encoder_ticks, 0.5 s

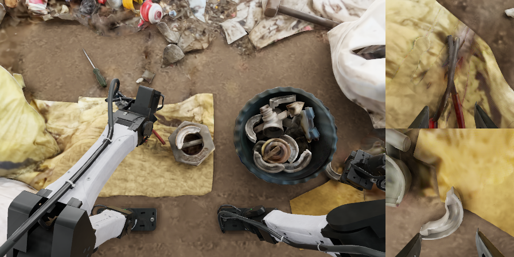R joints -60 104 76 -58 9 62, 155 -521 76, -9 -14 -99, -85 53 1, 59. L joints -17 93 57 -38 -25 -55, 334 185 69, 36 33 -87, 67 -74 -1, 49. Camera 141 -2 710, 25 -2 -97, 0 -100 2
1368,3236,2914,1387,2149,2758,59,1859,3111,2692,1619,1768,1421,49

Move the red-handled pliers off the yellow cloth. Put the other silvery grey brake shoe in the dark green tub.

1347,3272,2813,1526,2145,2686,60,1905,3207,2664,1760,1781,1472,50
